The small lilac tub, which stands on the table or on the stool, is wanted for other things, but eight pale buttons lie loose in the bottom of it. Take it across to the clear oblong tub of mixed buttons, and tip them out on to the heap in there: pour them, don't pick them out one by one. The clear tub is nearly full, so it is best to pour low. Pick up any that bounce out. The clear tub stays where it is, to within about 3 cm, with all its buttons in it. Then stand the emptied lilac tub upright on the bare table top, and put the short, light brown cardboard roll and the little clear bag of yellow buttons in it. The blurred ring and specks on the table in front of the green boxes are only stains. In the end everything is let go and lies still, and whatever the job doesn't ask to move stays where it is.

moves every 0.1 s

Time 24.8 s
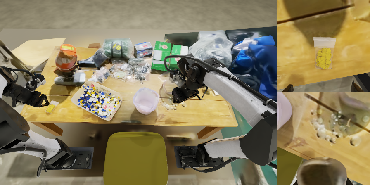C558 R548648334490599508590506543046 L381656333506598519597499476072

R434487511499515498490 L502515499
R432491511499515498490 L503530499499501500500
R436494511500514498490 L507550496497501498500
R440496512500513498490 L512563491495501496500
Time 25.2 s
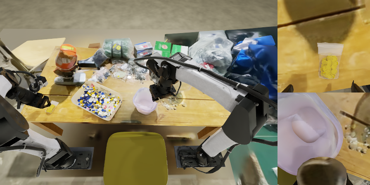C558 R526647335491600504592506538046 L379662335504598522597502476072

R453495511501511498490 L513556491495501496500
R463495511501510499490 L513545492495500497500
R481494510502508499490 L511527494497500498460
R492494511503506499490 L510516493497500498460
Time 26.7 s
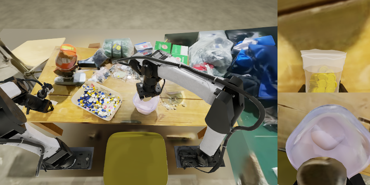C558 R512647336493600503596506528046 L380677334506598520597499476038

R501496507 L509509494
R501497507 L509509494
R501497506 L509509494
R501497506 L509508494
R501497506 L509509494
R501497506 L509508494
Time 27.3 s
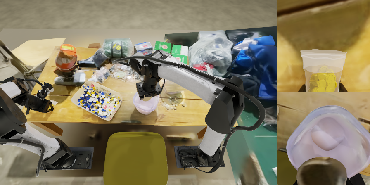C558 R512647336493600504596506528046 L380677334506598520597499476038

R501497506 L509508494
R501498505 L509508494
R501499504 L509508494
R502500502 L509508494
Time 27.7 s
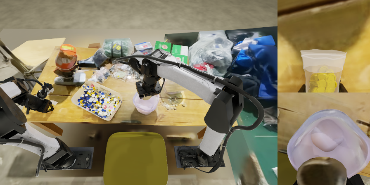C558 R512646337493600505596505528046 L380677334506598520597499476038

R501500502 L509508494
L509508494
L509508494
R501511502 L509508494
R502523504 L509508494
R504538501 L509508494
R507548497497500497490 L509508494
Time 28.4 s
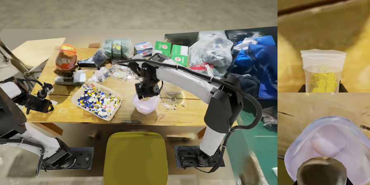C558 R510651339492599507596506528046 L380677334506598520597499476038

R509550495497500496490 L509495494
R509548495497500497490 L509482494
R509539495497500497490 L516461496
R508531495497500498490 L517441505502499502490
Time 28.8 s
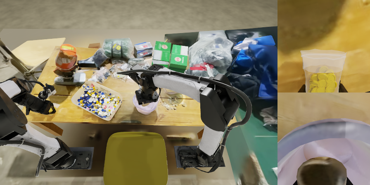C558 R511666338494600505596504528046 L386673329513599511597490476038

R507520496 L532437515506498505490
R507513496 L548446516507496505490
R506508497499500499514 L564461511504494502490
R506507497499500499508 L568468507502491501490
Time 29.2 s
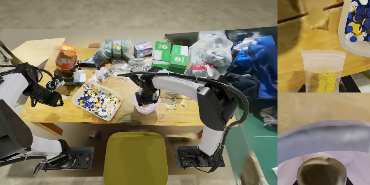C558 R511668338494600505596504528051 L405657333512598514596492471038

R505494498499500499506 L570473505501489500490
R503480500500500500500 L570475505500488500490
R502458502 L570475508501486500490
R499441506503500503500 L570473511503485500490
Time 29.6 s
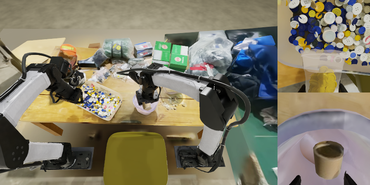C558 R513664337497600502596502528053 L429653333513599511595490472038

R514436511506502505500 L571475511503485500490
R531437515510503506500 L571480510501485499490
R551442518512505506500 L572485508500485499490
R559447520513505506500 L572487506501485499490
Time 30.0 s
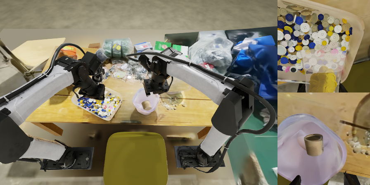C558 R523644342494599510598504521053 L459647335515598510596488477038

R564453518513504505500 L574488506502486499490
R566458515512503503500 L574490507502486499490
R566462512511502502500 L575492509502487498490
R565463511511502502500 L575493509502488498490
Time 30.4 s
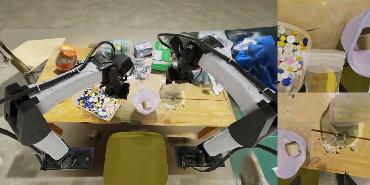C558 R546630348492597522599506511053 L486647335516598509597486483038

R560464511511501503500 L572493509502489498490
R554462511511499503500 L569493509502490498490
R540467507510497504500 L555493509503491498490
R528472505508496503500 L543493508504492498490
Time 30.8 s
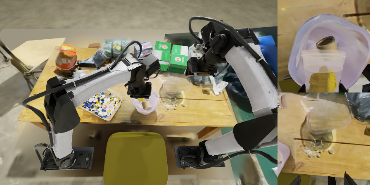C558 R565621353493595531600506505053 L509647336517598508598484488038

R513481500506495503500 L523492507504493499490
R503487498504495503500 L510491507504495500490
R498493497503496503500 L502492506504496500490
R498493497503497502500 L501493507504497500490
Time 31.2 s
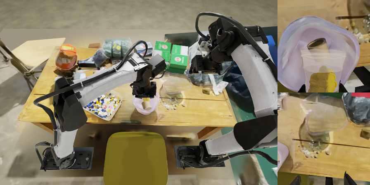C558 R567619353492594532600506507053 L512647336517598509598483492038

R499493497503497502500 L501494506504498500490
R499493497503498502500 L501494506504498500490
R499493497503498502500 L501494506504499500490
R499493497503498502500 L501493506504499500490
R499493497503498502500 L501494506504499500490
R499493497503498502500 L501494506504499500490
R499493497503498502500 L501493506504499500490
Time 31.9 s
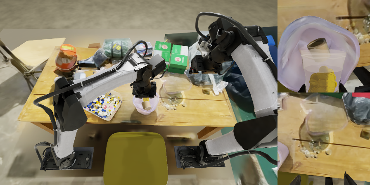C558 R567619353492594533600506508053 L512647336517598509598483492038

R499493497503498502500 L501493506504499500490
R499494497503498502500 L501494506504499500490
R499496498 L501493506504499500490
L501494506504499500490
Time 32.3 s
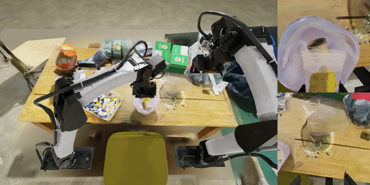C558 R567616352490593535599508509053 L512647336517598509598483492038

L501494506504499500490
L501494506504499500490
L501494506504499500490
L501493506504499500490
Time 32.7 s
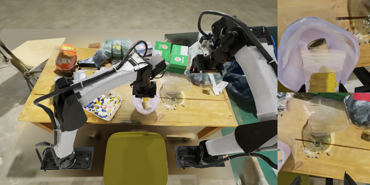C558 R567616353489593535599508510053 L513646336518598510598483492038

R500502500 L501494506504499500490
R500502499 L500496504503499500490
R500502499 L500498502
R500502499 L500498502
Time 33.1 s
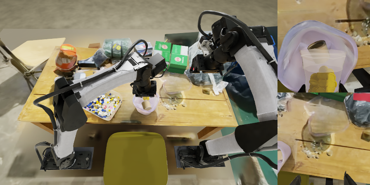C558 R567616353489593535599508510053 L513646337517598511598483492038

R500502499 L500498502
R500502499 L500498501
R500502500 L500510501499499504490
L499522500496499507490
L498535499494500510490
L498541499494500511490
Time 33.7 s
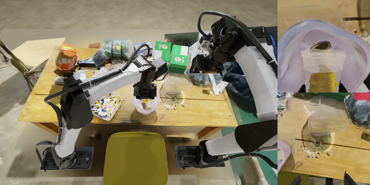C558 R567617353489593535599508510053 L512654337510599506599491494038

L499532499496500507490
L500523500499500503490
L500510500
L497508497
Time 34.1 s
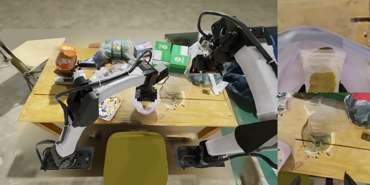C558 R567617353489593535599508510053 L513661338507600504600493494038

L496505497500500502514
L496504497500500502511
L496503497500500502509
L496504497
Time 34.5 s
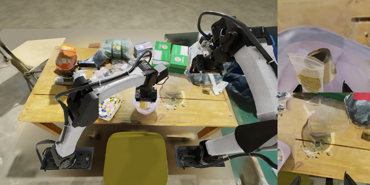C558 R567617353489593535599508510053 L513661338507600504600493494049

L496504497
L496503497
L497491498501500501500
L498479499
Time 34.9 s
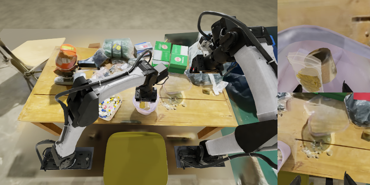C558 R567617353489593535599508510053 L512660337506600503600495494049

L500462500505500496500
L504450503509500490500
L502450501509500490500
L502446501510500488500
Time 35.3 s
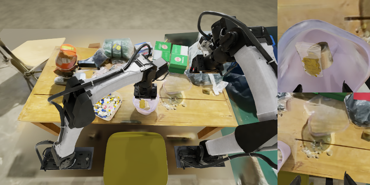C558 R567617353489593535599508510053 L512650337511599507599490493049

L502460501508500491500
L501474500505500495500
L501484500504500497500
L501486501503500497500
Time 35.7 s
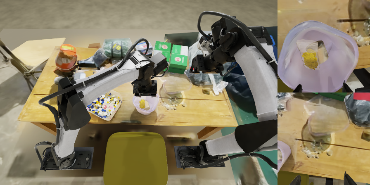C558 R567617353489593535599508510053 L513645337515598510599486493049

L500487500503500497500
L500487500503500497500
L500487500503500498500
L500487500503500498500
L500487500503500497500
L500487500503500497500
L500487500503500498500
L500487500503500498500
L500487500503500497500
L500487500503500497500
L500487500503500498500
L500487500503500498500
L500487500503500497500
L500487500503500497500
L500487500503500498500
L500487500503500498500
L500487500503500497500
L500487500503500497500
L500487500503500498500
L500487500503500498500
L500487500503500497500
L491482501505500498500
L481476501507501499500
L463467502510502500500
L450461504513503502500
L438457507515504503500
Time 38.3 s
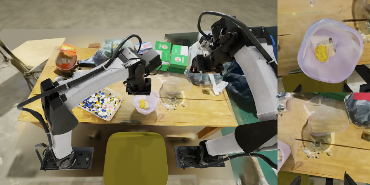C558 R567617353489593535599508510053 L506639336515598515599486491049

L431457510517504505500
L428459508517505506500
L427461507516505507500
L431465505515505508500
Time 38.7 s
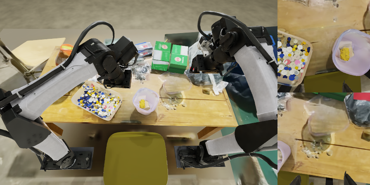C558 R567617353489593535599508510053 L483623339514594532599490487049

L436469504514505509500
L448477502511505508500
L457483501508505508500
L472492499504504506500
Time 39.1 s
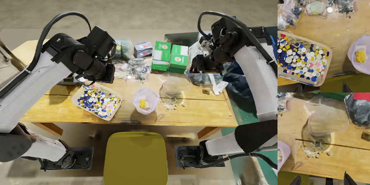C558 R567617353489593535599508510053 L469615341511590543598496483049

L482498498502503505500
L488502497501502504500
L489502497501501503500
L490501497
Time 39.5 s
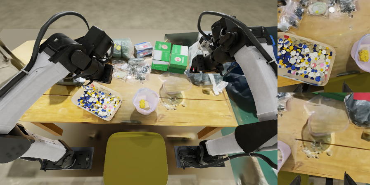C558 R567617353489593535599508510053 L467615341510590543598498481049

L490499498
L490499498
L490499498
L490499498
L491499498
L491499498
L493498498
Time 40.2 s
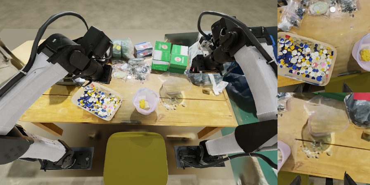C558 R567617353489593535599508510053 L466615341510590543598499481049

L494499499
L494500499
L494500499
L494500499
L494499499
L494499499
L496499499
